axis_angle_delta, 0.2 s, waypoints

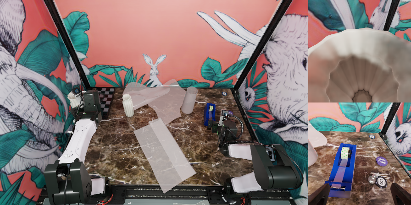R 376 -328 105, 91 -22 -35, -19 -97 13, 97. L 364 435 250, 60 66 -46, 73 -68 -3, 88. Camera -133 66 879, 64 0 -77, 0 -100 1

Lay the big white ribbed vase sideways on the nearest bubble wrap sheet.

left position: -0.1 -3.2 -0.7; rotation: -0.51 0.84 0.17 9.4; gripper: 4.7
